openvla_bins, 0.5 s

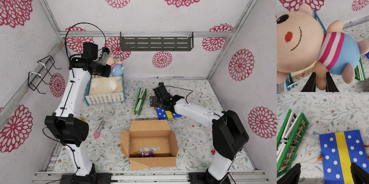R 138 53 830, -3 -5 100, 100 -5 2, 91. L -182 -124 735, 19 -7 98, 94 28 -16, 17. Camera 803, -1 -64 -77

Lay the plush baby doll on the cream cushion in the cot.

83 130 140 130 141 142 255 89 129 152 123 125 129 0
